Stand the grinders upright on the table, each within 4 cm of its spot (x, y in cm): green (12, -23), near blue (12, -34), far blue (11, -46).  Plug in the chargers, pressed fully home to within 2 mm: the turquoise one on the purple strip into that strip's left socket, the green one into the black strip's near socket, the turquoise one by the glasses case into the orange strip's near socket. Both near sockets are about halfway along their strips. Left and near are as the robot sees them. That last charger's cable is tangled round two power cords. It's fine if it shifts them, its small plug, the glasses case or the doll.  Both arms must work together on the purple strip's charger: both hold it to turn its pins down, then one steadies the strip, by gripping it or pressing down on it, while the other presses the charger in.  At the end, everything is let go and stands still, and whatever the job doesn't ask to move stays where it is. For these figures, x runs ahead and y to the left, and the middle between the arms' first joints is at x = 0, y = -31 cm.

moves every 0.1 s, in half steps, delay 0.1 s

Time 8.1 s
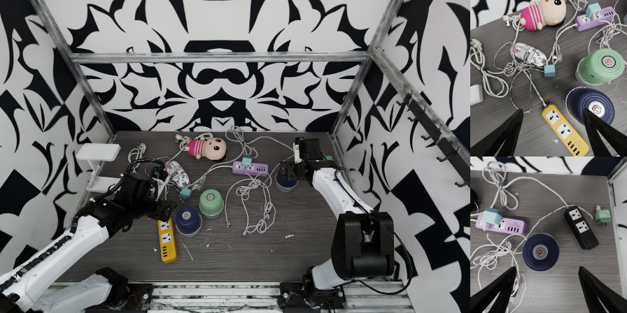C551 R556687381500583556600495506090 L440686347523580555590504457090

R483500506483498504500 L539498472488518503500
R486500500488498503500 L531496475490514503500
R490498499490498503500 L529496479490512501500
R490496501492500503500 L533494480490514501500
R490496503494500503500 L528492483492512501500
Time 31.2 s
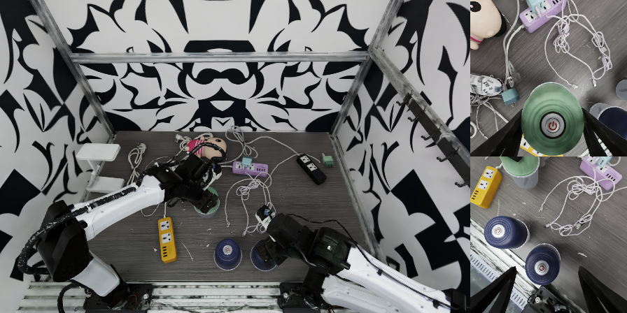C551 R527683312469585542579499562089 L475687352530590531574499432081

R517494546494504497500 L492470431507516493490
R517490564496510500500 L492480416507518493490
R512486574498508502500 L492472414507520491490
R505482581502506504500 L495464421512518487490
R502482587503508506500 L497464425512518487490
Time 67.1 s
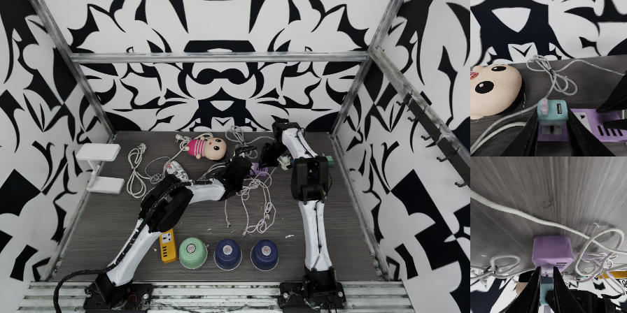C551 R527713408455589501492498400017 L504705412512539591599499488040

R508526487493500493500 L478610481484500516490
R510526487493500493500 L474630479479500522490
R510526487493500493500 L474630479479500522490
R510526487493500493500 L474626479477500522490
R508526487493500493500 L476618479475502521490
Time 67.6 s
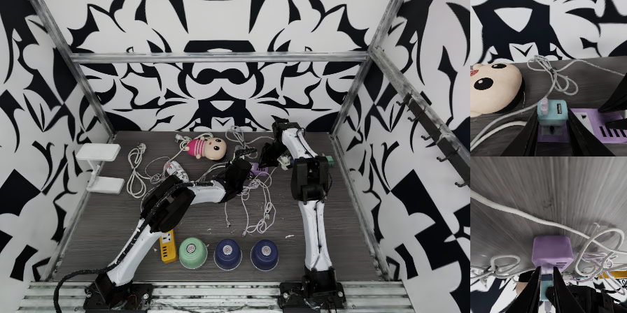C551 R527713408455589501492498400017 L504707411511537592599499489040

R508526487493500493500 L478618477475504521490
R508526487493500493500 L486580484480504516490
R510526487493500493500 L493542491485504510490
R510526487493500493500 L497520494489504507490
R510526487493500493500 L500500498492504503490
R508526487493500493500 L500500498494504503490
R508526487493500493500 L498502500494504503490
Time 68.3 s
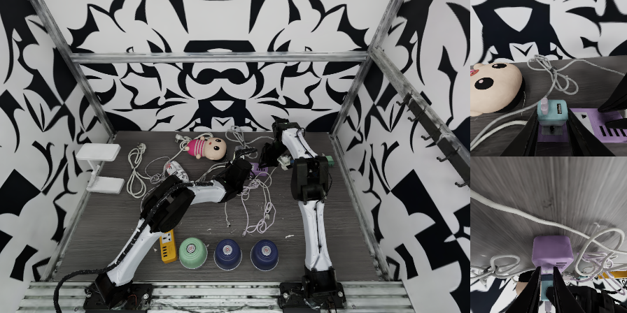C551 R527713408455589501492498400017 L504707411510538592599500489040

R510526487493500493500 L500502500496504504490
R510526487493500493500 L500502502496504502490
R510526487493500493500
R510526487493500493500
R510526487493500493500
R510526487493500493500
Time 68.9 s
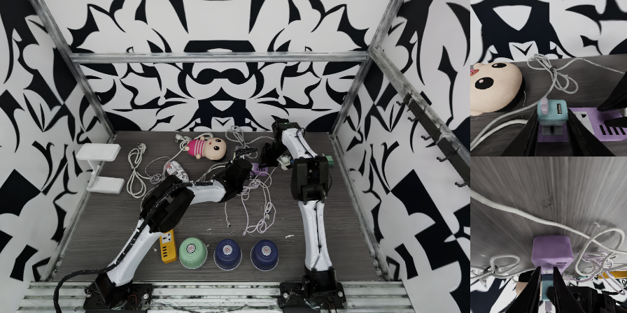C551 R527713408455589501492498400017 L504707411511539592599500489040

R510526487493500493500
R510526487493500493500
R510526487493500493500
R510526487493500493500
R510526487493500493500
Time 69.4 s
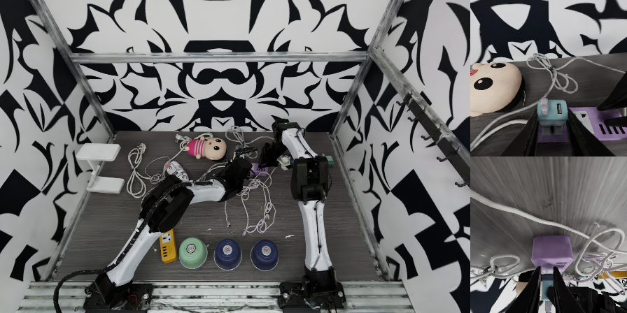C551 R527713408455589501492498400017 L504707411511540591599500488040

R508520487493498491500 L502502500500500502523
R507512489495496491500 L502500500500500502523
R507492491499492492500 L502490498502500498517
R509472495503488490500 L511452507516498486500
R513452495509480489500 L511438495514498485500
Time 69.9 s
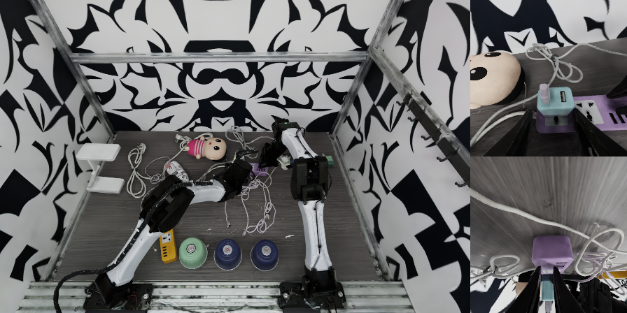C551 R527713408456590501493498400017 L502712409509547588599506486061

R515434496513474489500 L508424485514498485500
R525424491519466490500 L501406474512498487500
R531418490525458491500 L504390466514498485500
R542424483528452487500 L496378465508498485500
R554412484532448488500 L489364471504498480500
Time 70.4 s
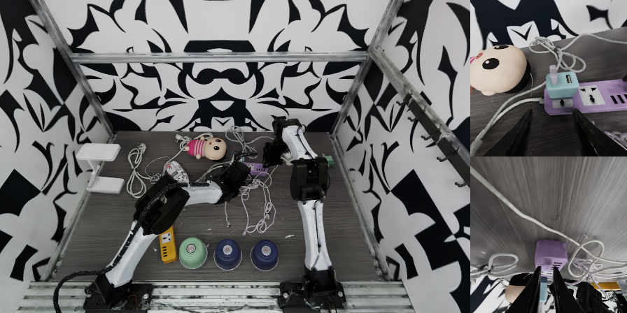C551 R532712406466594498509501400017 L498712402507553584598512485061

R557398491538448486500 L472356479495498477500
R557390496542446487500 L459360485487498476500
R536402500535458492500 L474384497495498477500
R534410506537456492500 L464404498488496481500
R538414506537454492500 L460414493482498484500
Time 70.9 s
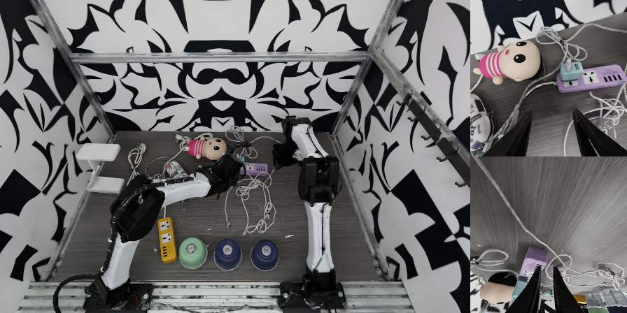C551 R544707401477597499536507407017 L489702393506568573597512481062

R528420505533462496500 L478412499490498481500
R535410510539460494500 L475390503490498479500
R541408511541456491500 L471382505490498479500
R529412511537464494500 L485390510498498480500
R538414520539460492500 L475404507494500483500
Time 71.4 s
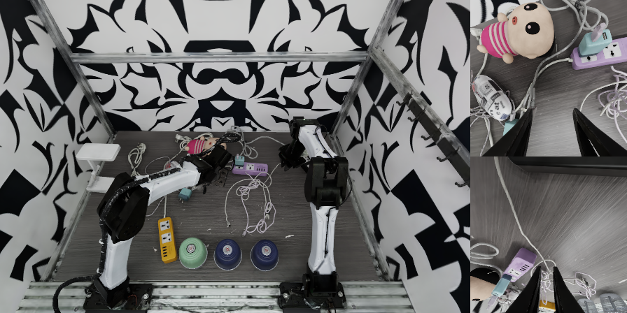C551 R552705398484599502556511418017 L477701386502585552597511478062

R548418524541456491500 L468420502487502486500
R565428528544450487510 L458436499479504488500
R578430537546446485510 L450444498479504490500
R556430541541456491505 L473448509491504489500
R553432546542456489508 L477460507491506491500
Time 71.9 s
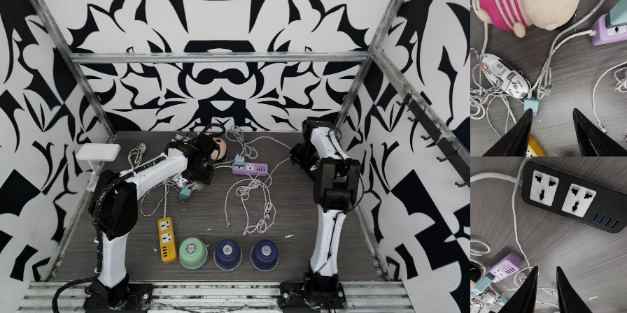C551 R565704398490599510574514434026 L463699380499596527597508475062

R553436548542454489508 L477468511491506491500
R543438543537458490505 L486470518495506489500
R555438549539458490509 L474486519491504493495
R565442552540454488509 L468496518486504496495
R551444548537460490500 L477494524492504497500
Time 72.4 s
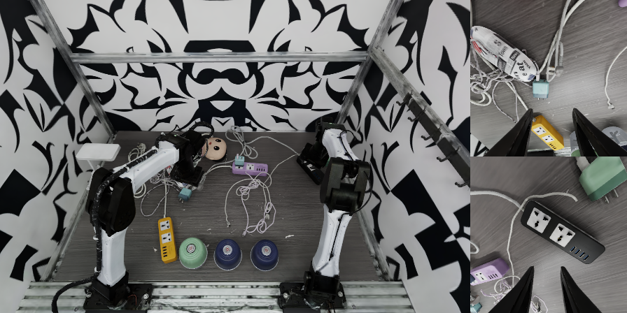C551 R577704401494598519587514453040 L454699373499600506596503471059

R555450551538456488508 L483502524490506497500
R556456555538452488508 L487510525486506498500
R544460551535458490505 L496508532492506497500
R554466555535456490509 L500518532492504499500
R556462559537454490508 L504518533494504499500
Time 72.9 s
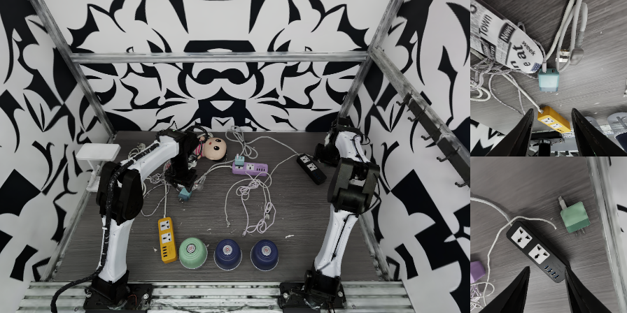C551 R592705405498596527596509473052 L447705370494598483595500468057

R542458557537456492500 L512512540500502498500
R539456561537458492505 L512508540504502496500
R529454564539458492505 L510502539509500495500
R522454567539460492500 L511496542513500495500
R513452558535468494500 L513496544517498494500
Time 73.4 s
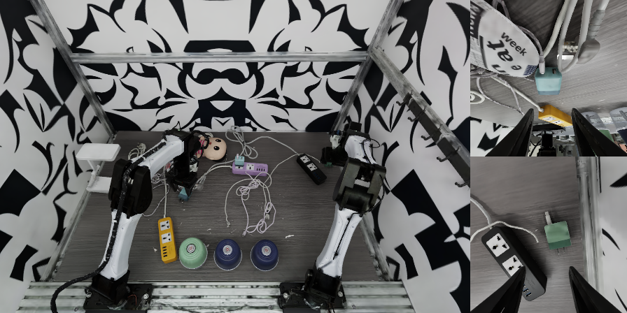C551 R603709408498594534600505492062 L447709368492595470594498466057

R508450555533472496500 L513496544521498494500
R504448555532474498500 L513494546521498494500
R504448555532476498500 L513494546523498495500
R504452553530478499500 L513494546523498495500
R502450551530480499500 L515496548523498495500
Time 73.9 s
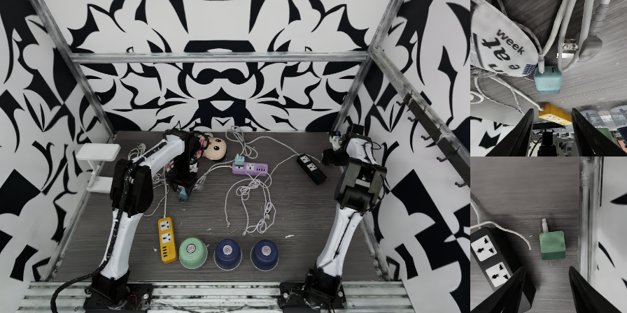C551 R606713411497593538600501504062 L447710368491595468594497465057

R498446548530482499500 L513496548523498495500
R498446548530482499500 L511496542521498494500
R499448546528482501500 L509500529514498498500
R497452542526484503500 L504500519510498499500
R496450538524486503500 L503498512506498499500
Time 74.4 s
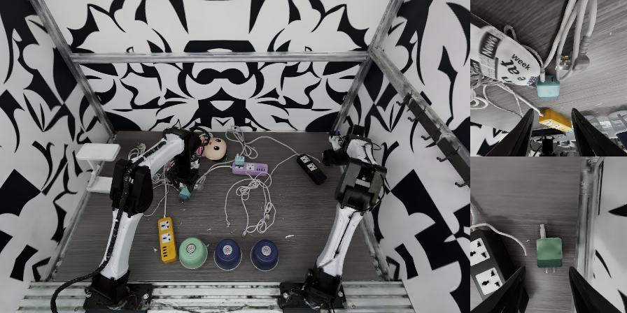C551 R607714413497591541600499509062 L448709373494597476594497465057

R494442538524488503500 L499498506
R493436540526490503500 L498496502
R493436540526490503500 L498496500
R493436540526490503500 L498496498
R494438534522492503500 L498496498
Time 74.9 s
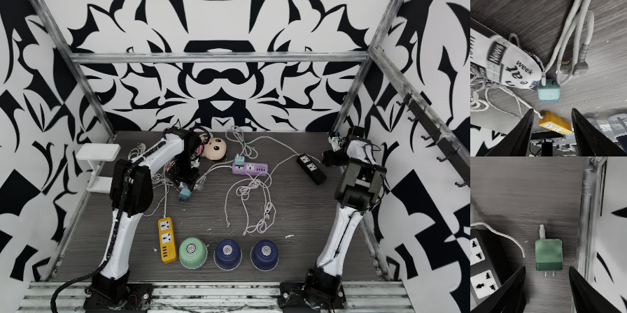C551 R607715414496591542599499512062 L449710374495597478594497466057

R495448526518494502500 L498496498
R496460514512496501500 L500496498
R497470506508498501500 L500496498
R500474502 L500496498
R500480500 L500496498
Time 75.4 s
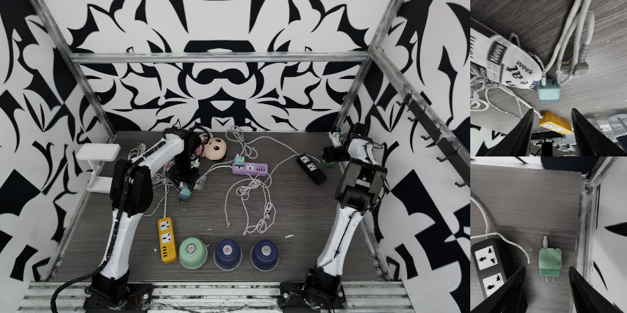C551 R607710418493587549599500515062 L449710374495597478594497466057

R500490498 L500496498
R500502496 L500496498
R499512494 L500496498
R499514494 L500496498
R499514494
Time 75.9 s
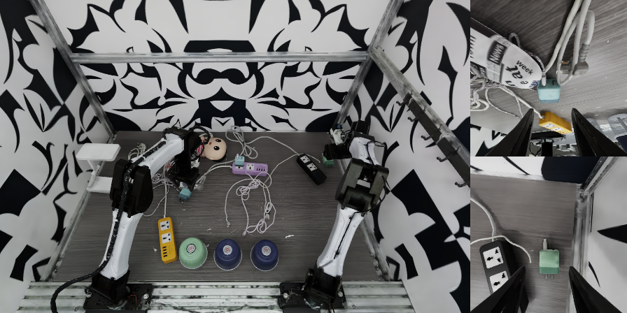C551 R607706418493585551599499515062 L449710374495597478594497466057

R498512496
R500510496
R500506498
R500506498
R500506498
R500506498
R502512498 L498506500496500502500
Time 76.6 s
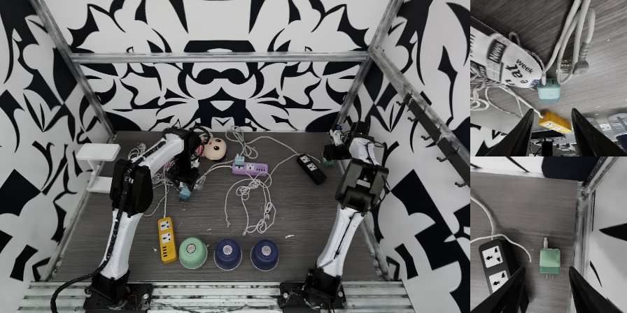C551 R607707418493586551599499515062 L449709374495597477594497466057

R504516498 L496512498492500503500
R506530499498502500500 L493530495483500506500
R510540499 L485552488473500511500
R510536501 L484562484471500511500
R510542501 L484568480473500509500
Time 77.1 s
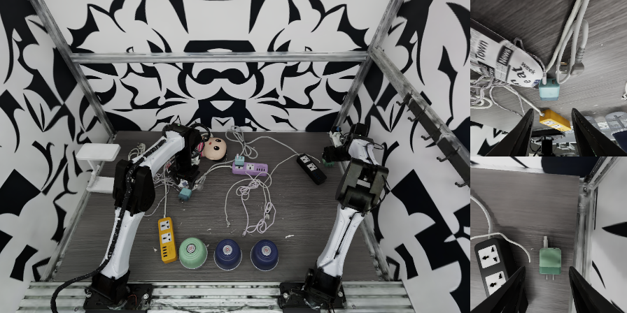C551 R607710417493586550599499515062 L449709376494597476594497466057

R508546503498504500500 L485558476477502507500
R504548500 L490548483483502506500
R504548500 L492550485485502504500
R504548500 L493554487487502505500
R504550500 L493558487487502505500
